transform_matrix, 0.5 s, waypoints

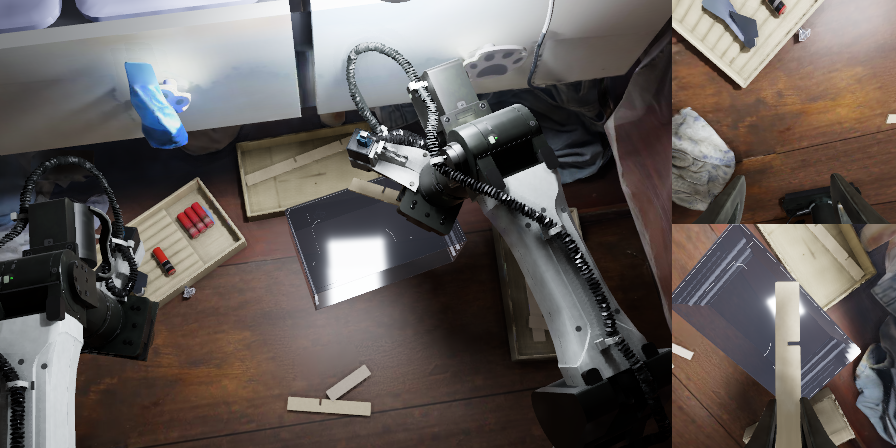R 417 -115 210, 17 19 -97, 84 -55 4, 17. L 306 266 180, -1 0 -100, -26 -97 0, 60. Camera 143 26 967, 32 -5 -95, -14 -99 0
right matrix: 0.521 0.836 0.170 0.417 0.816 -0.547 0.189 -0.115 0.251 0.040 -0.967 0.210; gripper: 0.017
left matrix: 0.966 -0.258 -0.006 0.306 -0.258 -0.966 0.000 0.266 -0.006 0.002 -1.000 0.180; gripper: 0.060

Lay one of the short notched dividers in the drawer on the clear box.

right matrix: 0.423 0.901 0.092 0.421 0.873 -0.433 0.225 -0.115 0.243 -0.015 -0.970 0.162; gripper: 0.011
left matrix: 0.966 -0.259 -0.006 0.306 -0.259 -0.966 -0.001 0.265 -0.005 0.002 -1.000 0.180
